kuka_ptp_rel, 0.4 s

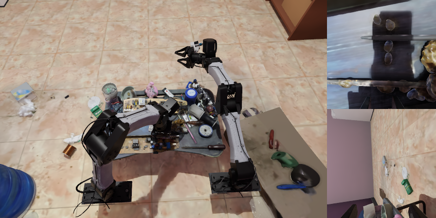R joints 5 162 146 -11 -56 62, 665 -101 113, 45 86 -25, -5 -26 -96, 60. L joints -44 110 71 -45 -4 -33, 261 25 20, 12 -2 -99, -22 -97 -1, 26. Camera -121 26 888, 50 -2 -86, -8 -100 -2

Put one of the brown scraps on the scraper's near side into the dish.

R: GRIP(60.1)
L: PTP_REL {A1 0.01, A2 0.05, A3 -0.11, A4 0.19, A5 0.00, A6 0.01}
L: GRIP(26.3)
